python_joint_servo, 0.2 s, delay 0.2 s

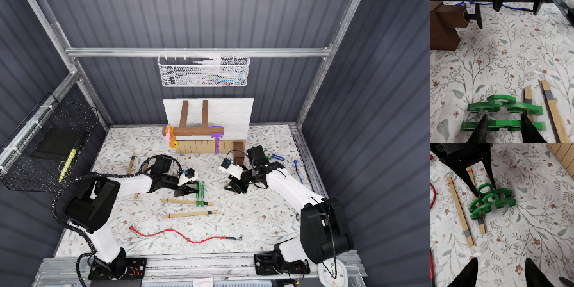R joints 17 82 52 -33 -35 -40, 283 -118 130, 20 66 -73, 92 -38 -9, 49. L joints -25 103 50 2 50 45, 295 23 75, 3 -86 -51, -100 -3 0, 33. Camera -131 -53 891, 64 -2 -77, -2 -100 0
right.servo_j([0.293, 1.430, 0.915, -0.577, -0.611, -0.695])
right.gripper.move(0.049)
left.servo_j([-0.436, 1.801, 0.865, 0.028, 0.874, 0.782])
left.gripper.move(0.033)

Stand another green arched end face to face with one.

right.gripper.move(0.050)
left.servo_j([-0.435, 1.828, 0.885, 0.019, 0.900, 0.810])
left.gripper.move(0.000)
